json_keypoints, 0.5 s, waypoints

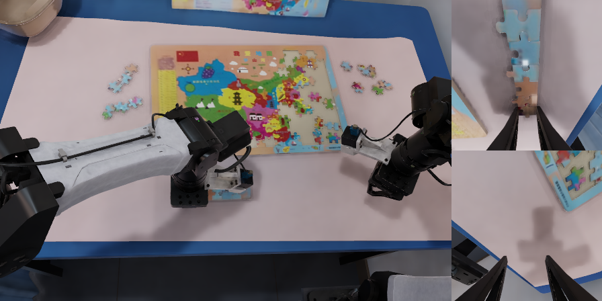R 234 -397 71, 0 0 -100, 82 -58 0, 60. L 229 -20 13, -1 0 -100, -100 1 1, 28. Camera 15 0 700, 41 -13 -90, -5 -99 12
{"right": {"points": [234.7, -396.5, 191.0, 201.8, -373.8, 71.0, 267.0, -419.8, 71.0]}, "left": {"points": [230.0, -19.9, 133.1, 205.1, -20.1, 13.3, 253.5, -20.3, 13.0]}}

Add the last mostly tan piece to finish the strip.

{"right": {"points": [234.7, -396.6, 191.0, 202.0, -373.9, 71.0, 267.0, -419.8, 71.0]}, "left": {"points": [231.3, -20.4, 154.7, 197.4, -19.2, 35.0, 262.8, -19.7, 34.4]}}
